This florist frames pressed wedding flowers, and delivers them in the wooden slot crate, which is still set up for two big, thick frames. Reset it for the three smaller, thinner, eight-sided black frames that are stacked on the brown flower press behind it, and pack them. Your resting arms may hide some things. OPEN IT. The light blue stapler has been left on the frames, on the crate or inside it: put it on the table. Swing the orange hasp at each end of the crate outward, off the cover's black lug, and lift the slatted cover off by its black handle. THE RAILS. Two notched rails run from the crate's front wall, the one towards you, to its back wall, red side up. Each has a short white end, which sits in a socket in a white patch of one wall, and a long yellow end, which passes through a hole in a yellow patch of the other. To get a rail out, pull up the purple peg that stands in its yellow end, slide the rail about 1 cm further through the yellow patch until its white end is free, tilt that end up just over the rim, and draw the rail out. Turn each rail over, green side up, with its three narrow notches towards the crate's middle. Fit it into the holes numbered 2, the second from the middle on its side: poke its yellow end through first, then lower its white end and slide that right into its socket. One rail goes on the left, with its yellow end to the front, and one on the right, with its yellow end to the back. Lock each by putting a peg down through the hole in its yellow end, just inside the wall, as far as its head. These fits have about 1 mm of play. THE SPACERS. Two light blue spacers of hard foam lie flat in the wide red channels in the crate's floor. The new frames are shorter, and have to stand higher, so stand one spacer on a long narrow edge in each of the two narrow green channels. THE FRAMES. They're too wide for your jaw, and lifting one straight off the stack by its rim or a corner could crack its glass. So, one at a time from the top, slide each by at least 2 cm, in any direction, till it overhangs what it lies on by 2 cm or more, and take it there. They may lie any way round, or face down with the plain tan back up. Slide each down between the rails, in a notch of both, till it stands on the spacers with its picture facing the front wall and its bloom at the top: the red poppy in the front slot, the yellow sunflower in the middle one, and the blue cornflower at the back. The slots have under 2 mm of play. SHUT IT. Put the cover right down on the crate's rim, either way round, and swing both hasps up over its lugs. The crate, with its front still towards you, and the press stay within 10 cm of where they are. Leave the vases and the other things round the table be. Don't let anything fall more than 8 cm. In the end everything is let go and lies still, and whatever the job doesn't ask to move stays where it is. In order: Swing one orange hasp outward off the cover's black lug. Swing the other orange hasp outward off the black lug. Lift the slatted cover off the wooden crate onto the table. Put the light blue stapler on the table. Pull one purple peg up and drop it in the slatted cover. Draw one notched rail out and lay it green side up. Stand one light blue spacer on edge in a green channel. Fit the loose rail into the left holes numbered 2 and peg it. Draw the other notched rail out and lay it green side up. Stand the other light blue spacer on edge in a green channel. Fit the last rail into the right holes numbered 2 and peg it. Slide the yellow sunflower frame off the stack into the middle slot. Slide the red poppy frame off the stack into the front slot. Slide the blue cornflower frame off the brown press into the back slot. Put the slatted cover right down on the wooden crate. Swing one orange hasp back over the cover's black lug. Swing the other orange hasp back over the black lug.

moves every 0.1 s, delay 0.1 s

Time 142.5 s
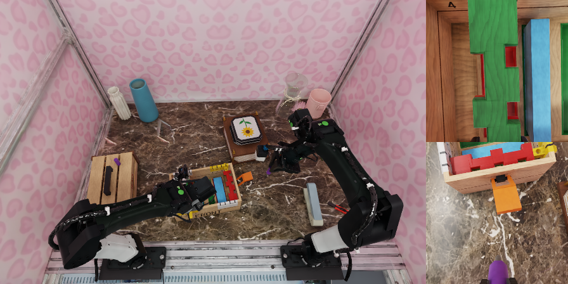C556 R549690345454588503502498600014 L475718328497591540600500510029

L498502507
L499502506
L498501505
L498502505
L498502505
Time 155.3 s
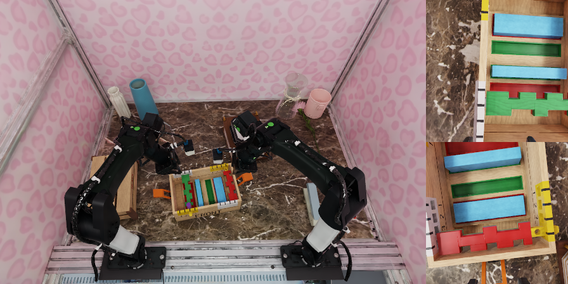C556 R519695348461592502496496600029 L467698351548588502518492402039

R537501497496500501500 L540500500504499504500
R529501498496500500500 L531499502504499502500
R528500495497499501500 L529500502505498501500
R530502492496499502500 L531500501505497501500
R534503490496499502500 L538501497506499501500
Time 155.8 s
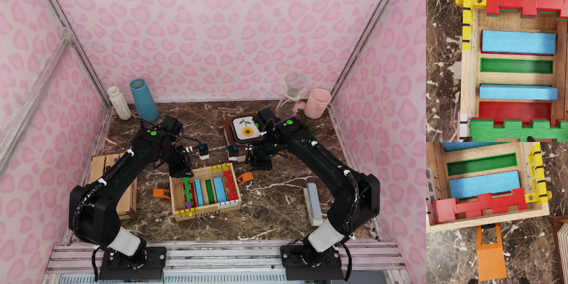C556 R532694349458591502498496600029 L480698347544590502516494401038

R528501493497500502500 L532501498505499501500
R521501491497499502500 L525501501505497500500
R517503489496499502500 L521501502505497500500
R517503488496499502500 L521501501505497499500
R516503490496500501500 L521501500504498499500
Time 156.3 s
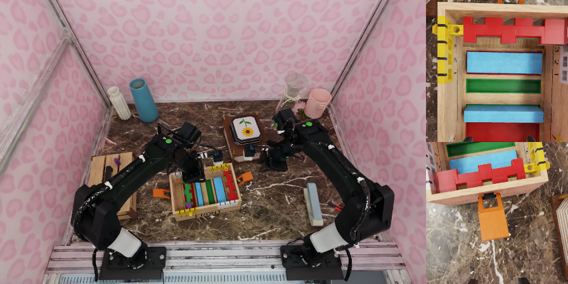C556 R542693349456589506502494600029 L490699342542591503514496401038

R512503490496499501500 L518500502504498498500
R509503490496499501500 L515499505505498498500
R508504491495499501500 L514499505505498498500
R508504491495499501500 L514499504504499498500
R507503491495499501500 L515498504504499498500
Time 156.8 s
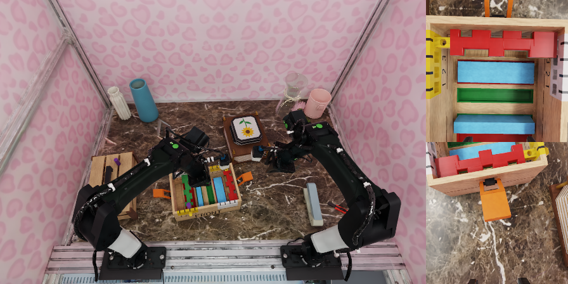C556 R547693348454589507502493600029 L493700340541591503515497401038

R507504490495500501500 L515498504504499498500
R504503491495499501500 L513498506505499498500
R502503491495499501500 L510498508505499498500
R500503492495499501500 L508498509504499498500
R500504492495500500500 L508498509504500498500
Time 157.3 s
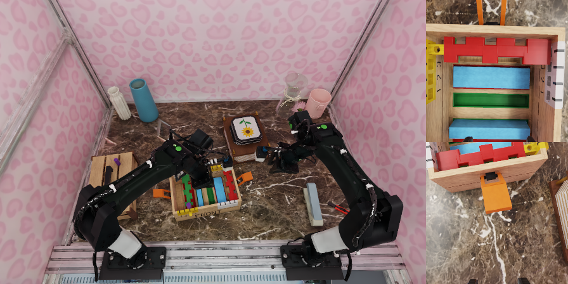C556 R549693348453588508502492600029 L495700339541591504515497401038

R500504493494500500500 L508498508504500498500
R500504493494500500500 L508498508504500498500
R500503494495500500500 L507498507503500498500
R500503497496500500500 L505499505
R500503499 L503500504
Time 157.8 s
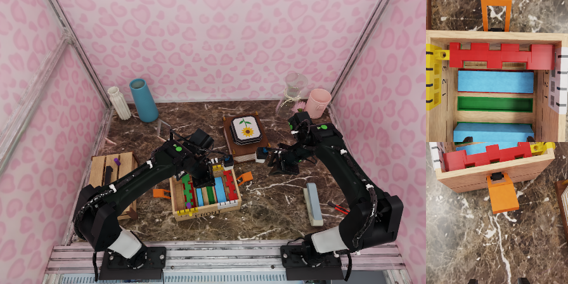C556 R549693346453588505502495600029 L496699340542590506515500401038

R500503500 L502500502
R500502501 L501500501
hold
hold
hold
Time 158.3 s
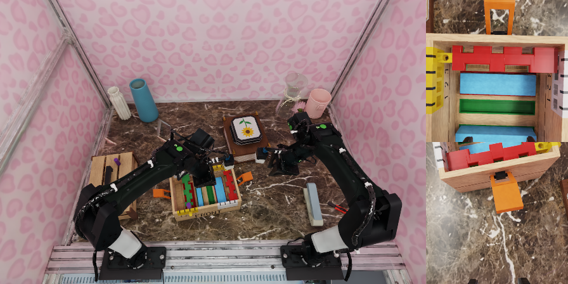C556 R549694345453588503502498600029 L497700341543590507516500401038

hold
L508512502
L515525504
L516530504
L514536503
L512533504
L513530504
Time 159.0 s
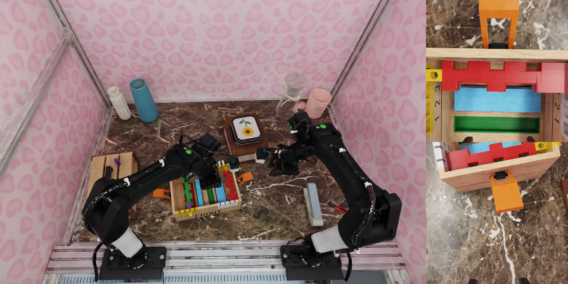C556 R549694345453588503502498600029 L503709342542590506515500401038

L509523503
L506520502
L503519501
L502519500
L500518498
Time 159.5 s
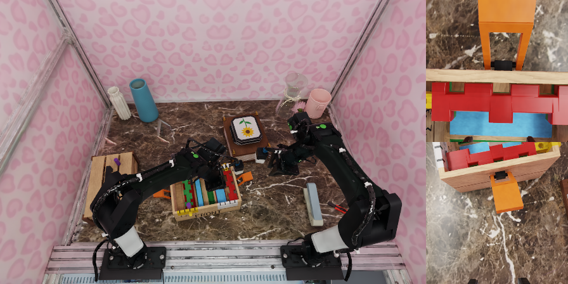C556 R549694345453588503502498600029 L506716344544590507515501401038

L500516498
L500515498
L500515498
L501514497
L503511498
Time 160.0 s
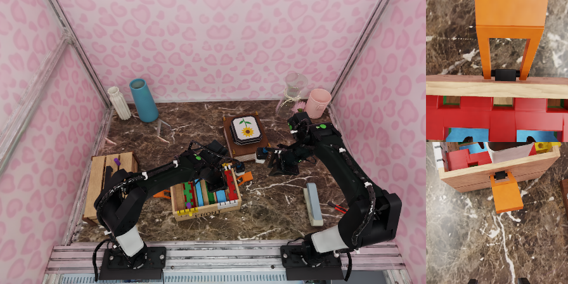C556 R549694345453588503502498600029 L508718344544589508515501401038

L501509497
L500506498
L499503499
L499503499
L499503499
L499503499
L498503499
L498503499
L498503499
L498503498
L498503498
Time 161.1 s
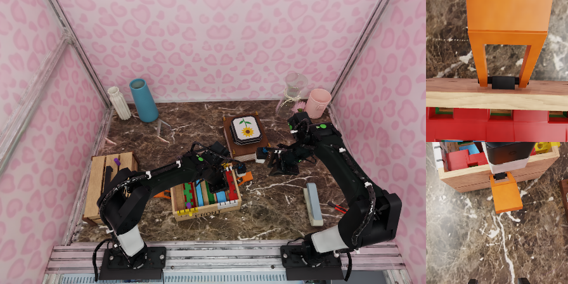C556 R549694345453588503502497600029 L509720344543590507515501401038

L498503498
L499501499
hold
hold
hold
L500500500500500500461
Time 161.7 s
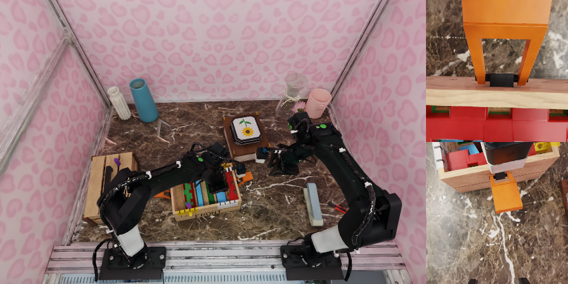C556 R549694345453588503502497600029 L508721344543590507516500401038

L500500500500500500461
L500500500500500500482
L500500500500500500482
L500500500500500500482
L499500503
L498500506
L498500508
L498500510
L498500512
L498500513
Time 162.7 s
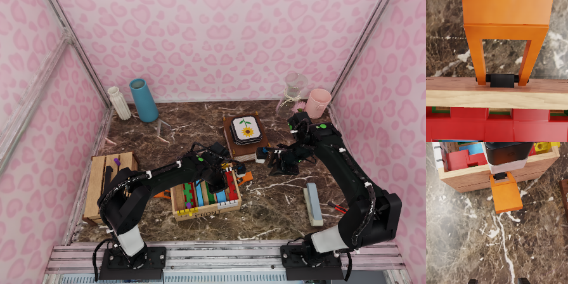C556 R549694345453588503502497600029 L508721344543590507515500401019

L498500511
L498499509
L498499507
L499499507
L499499507
L499499507
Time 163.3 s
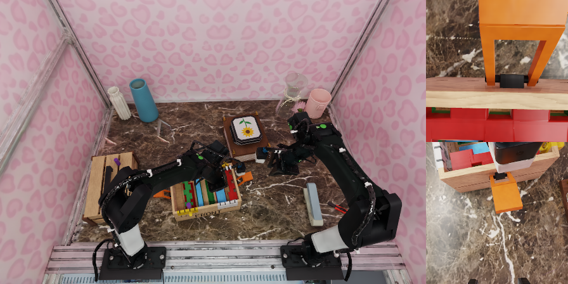C556 R549694345453588503502497600029 L508721345543590507515500401019

L499500506
L499499503
hold
hold
hold
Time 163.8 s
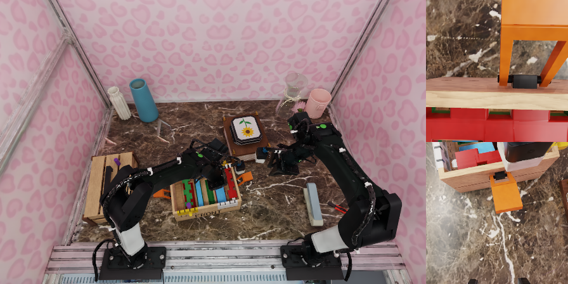C556 R549694345453588503502497600029 L508721347543590507515501401019

L500496500495500499490
L500493499490500498490
L499491498486500497490
L499490495485501497490
L499489496484501497490
L499489496484501497490
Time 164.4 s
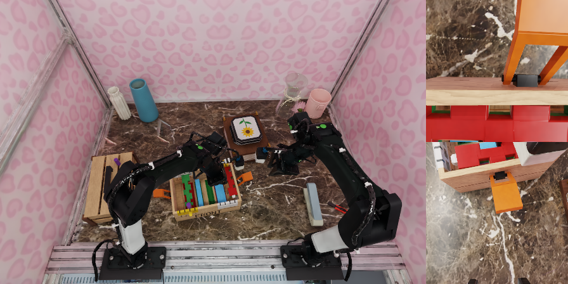C556 R549694345453588503502497600029 L508719347545589495515487402019

L500491492489501498490
L501493490494500498490
L502494488497500499490
L502495488497501499490
L502494485497501499490
L502493483497500499490
L502493482
L502493482
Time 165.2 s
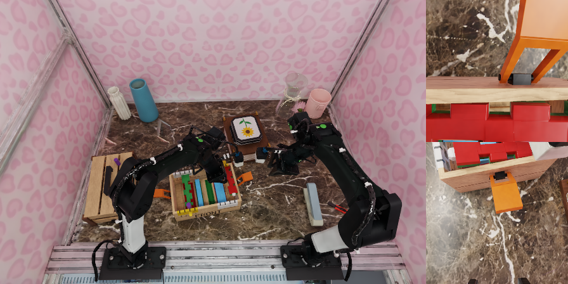C556 R549694345453588503502497600029 L508717347546588487515478404019

L501493482
L501494483
L501494484
L501494484
L501494484
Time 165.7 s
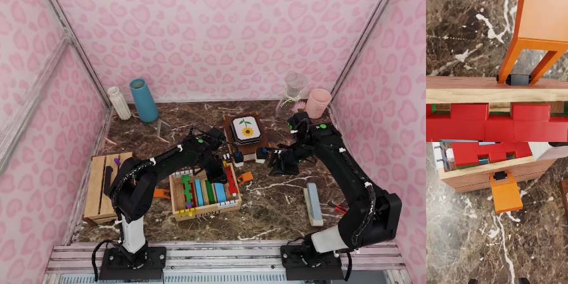C556 R549694345453588503502497600029 L508717346546588487516477404019

L501494486
L500496491
L499498497
hold
hold
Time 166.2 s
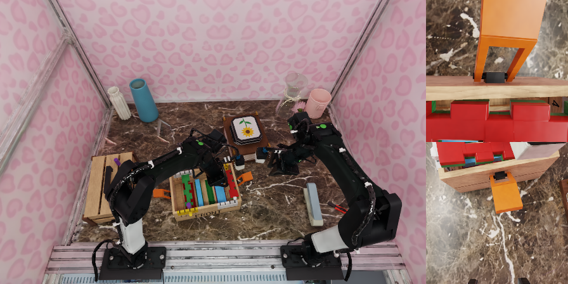C556 R549694345453588503502497600029 L509716342547587485515475404019

L500498495
L501497491
L502496488
L502497492
L502497495
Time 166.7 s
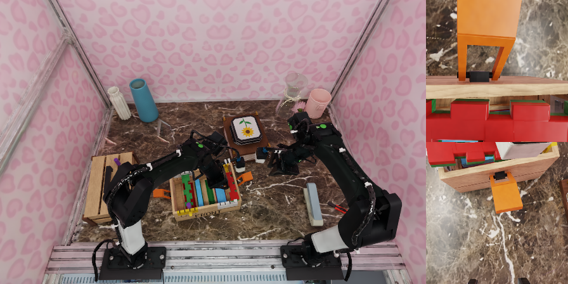C556 R549694345453588503502497600029 L509715339547587484514474404019

L502498497
L503497496
L504496495
L504495497503500499490
L504497501503500499490
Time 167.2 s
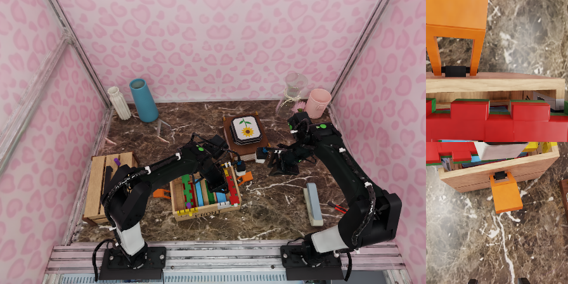C556 R549694345453588503502497600029 L509714335546587482515473405019

L503498504503500499490
L503499505503500499490
L503499505503500499490
L503499505503500499490
L503499505503500499490
L503499505503500499490
L503499505503500499490
L502499504503500500490
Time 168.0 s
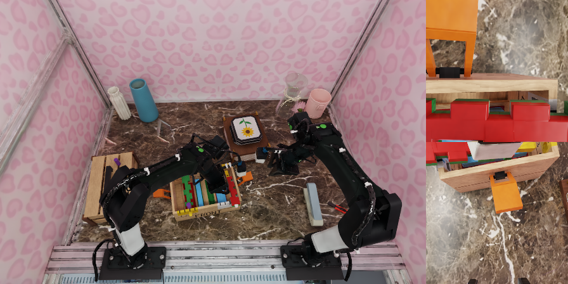C556 R549694345453588503502497600029 L509714335547587482514473405019

L501499504
L500500503
L500499503
L500499502
hold
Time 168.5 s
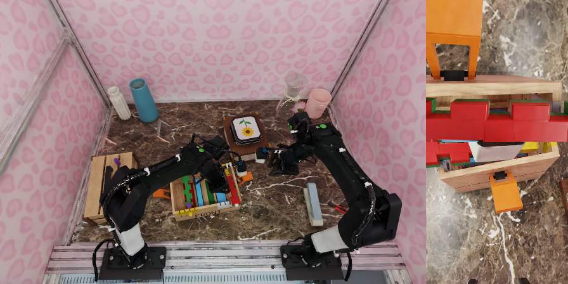C556 R549694345453588503502497600029 L510714335546587484514475404019

hold
hold
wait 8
R498498506501506502534 L500484499
R496495512501512504534 L498470498500500499490
R495494514501514505518 L497465496
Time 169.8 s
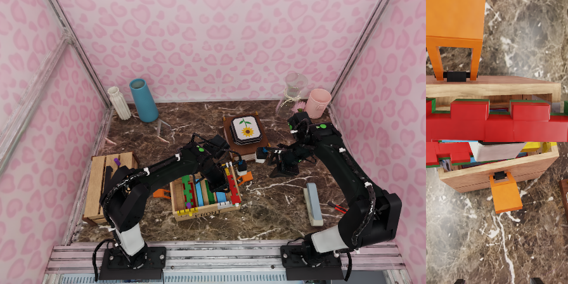C556 R549694346453588505505497600062 L510710336547587485514476404019

R493492518502519508500 L497462498501498497490
R492490521502522510500 L498465500501497495490
R491488522502524513500 L503471507503495491490
R490487522502525515500 L509474513505494486490
R490486522501525516500 L513477519508493481490
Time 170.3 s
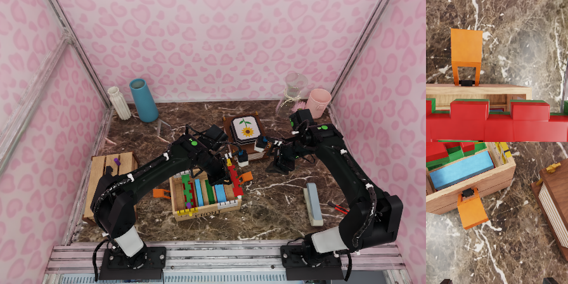C556 R546692353448584516526497596063 L512696338554584492515481403019

R489485522501525518500 L515479522509493478490
R488483522501524519500 L515481521510494476490
R487483521501523520500 L516479522511494475490
R486481520501522522500 L514476521513495473490
R485480519500520523500 L513472520514496473490
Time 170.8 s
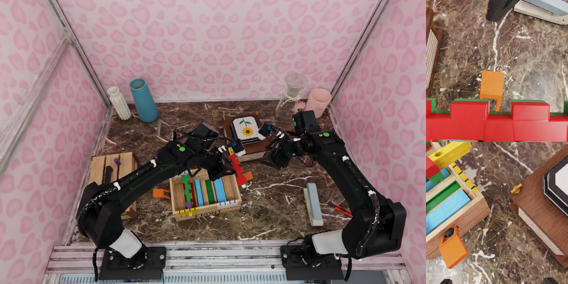C556 R542689360440573533555507583063 L516688345575566509520491403019

R484478517500519524500 L510470517515497472490
R484477516500518525500 L508468515515497472490
R483476513500516526500 L503467511516498472490
R483475511500515527500 L500465508517499472490
R482473508499512528500 L496463503518500472490
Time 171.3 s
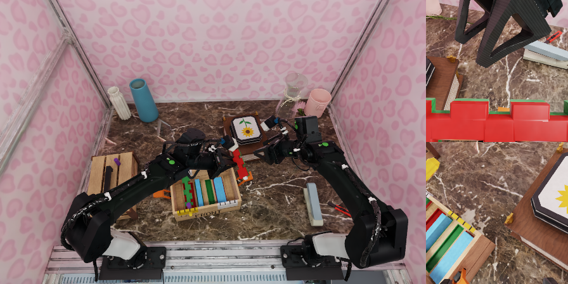C556 R537686364432559544568528567063 L517680349589539522524500403019

R480472505499510529500 L493462499519501472490
R479470501498508529500 L489462494520502472490
R479469498498506529500 L486461490520502472490
R479468494498504529500 L481461483521503473490
R480468490498502530500 L478459478522503474490
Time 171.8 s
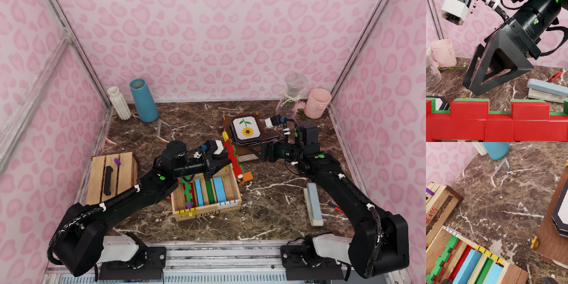C556 R531682364424543548564552556063 L514672347596510526525510404019

R481468486497500529500 L475460473523504475490
R482467483497498528500 L473461469523504476490
R486469487499498522500 L478470475517503481490
R486470483499497522500 L486479484512502488490
R486471478497495523500 L492487493507501493490
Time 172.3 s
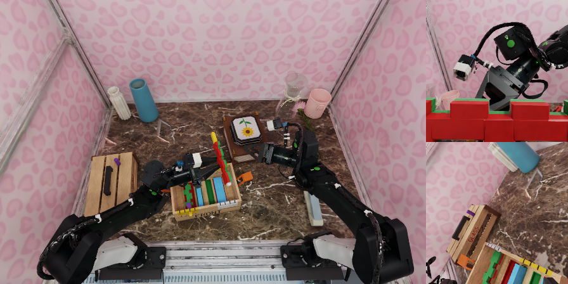C556 R525676359414523546545575548063 L506659338595478520526526407019

R485471470495492525500 L495496498503500496490
R485468466494491525500 L496502500
R487465463494489525500 L497504501
R488465459493487524500 L497506501
R491466456493486523500 L498507502
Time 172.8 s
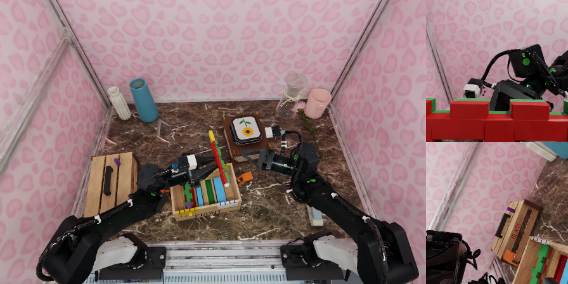C556 R519670348406505534519590538063 L505656337595474519526529408019

R492469454492485522500 L499506502
R495471453492484519500 L500504502
R497474457493485517500 L501503501
R499477462495487514500 L501502500
R500482473498492511500
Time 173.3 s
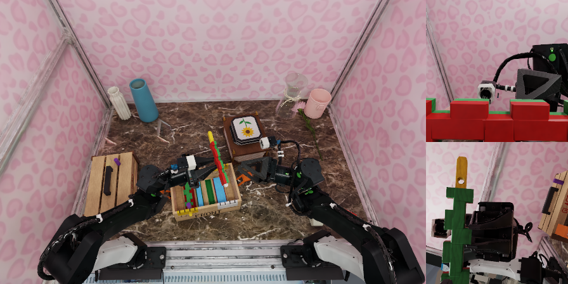C556 R516663332402490516494597525063 L505657337595474520527528408019

R501484477499493509500
R502486479500494508500
R502488478500494507500
R502489479500495507500
R502490481501496506500
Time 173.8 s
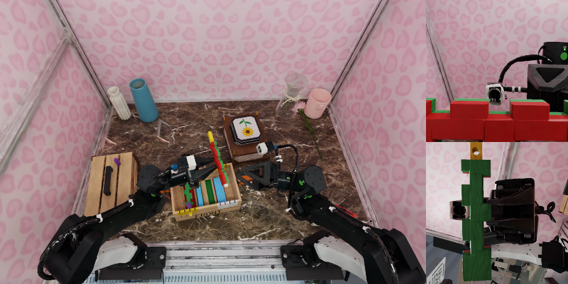C556 R516661327401485509487597519063 L505658337595474520527528408019

R503490483501496506500
R503491483501496506500
R502491483501496506500
R502492485501497505500
R502492489502499505500
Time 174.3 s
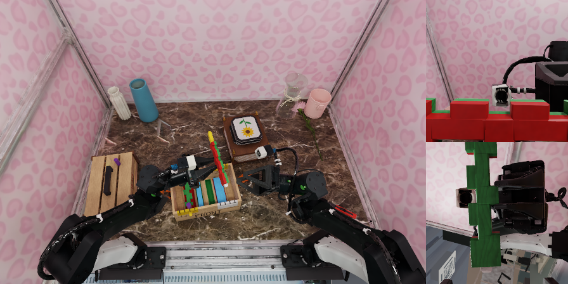C556 R516660322402483503483598514063 L505658337595474520527528408019

R503493492503500504500
R503494493503500504500
R503494493503500504500
R502494494503501503500
R502495495503501503500
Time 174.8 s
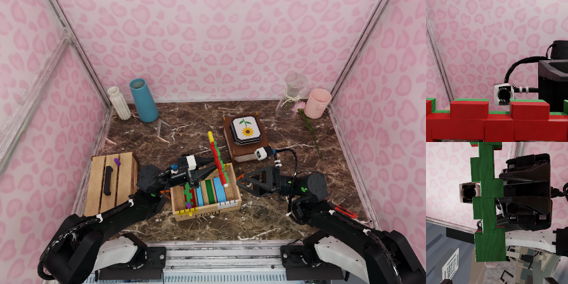C556 R516660321402481502482597515063 L505658337595474520527528408019

R501495498502501502500
R501498501
R500500503
R500500502
hold
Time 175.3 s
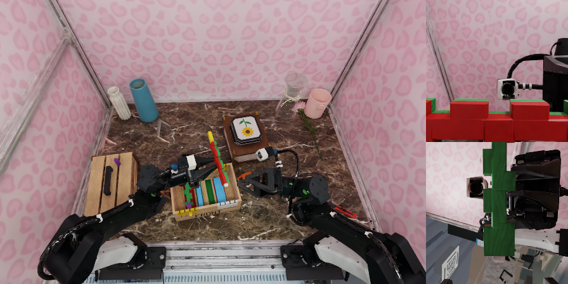C556 R516658319402479502480596517063 L505658337595474520527528408019

hold
hold
hold
R490498500
R482496501
R481495502
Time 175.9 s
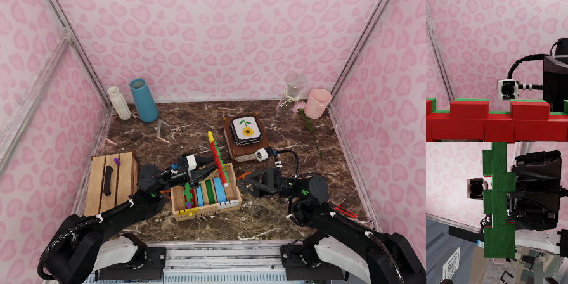C556 R515658319402479502480597516063 L505658337595474520527528408019

R482492507
R484491509501503501500
R484491507502503501500
R489493507502502500500
R491492506503502500500
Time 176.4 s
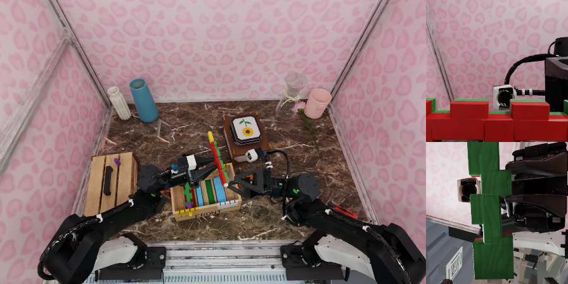C556 R508657318402479501480597514063 L505658337595474520527528408019

R491492506503502500500
R489492505
R489493504
R490493505
R492493505
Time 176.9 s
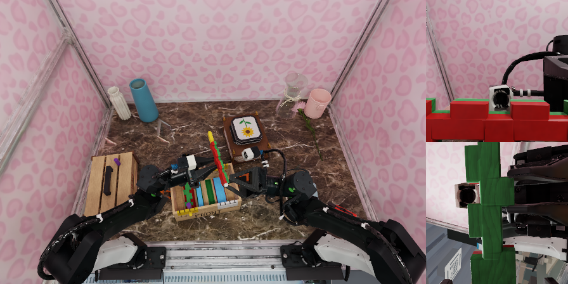C556 R505657319402480502480597514063 L505658337595474520527528408019

R495493504
R497494503
R497494503
R498494502
R498494502
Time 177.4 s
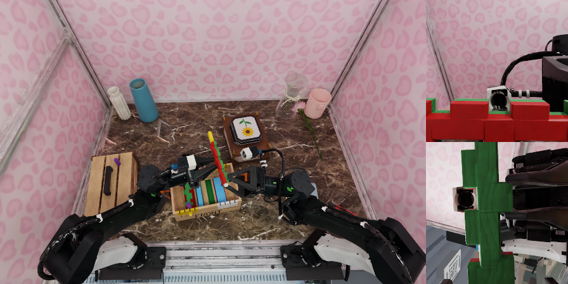C556 R504656320402480503480597514063 L505658337595474520527528408019

R498495502
R498497501
hold
hold
R500500499500500500460
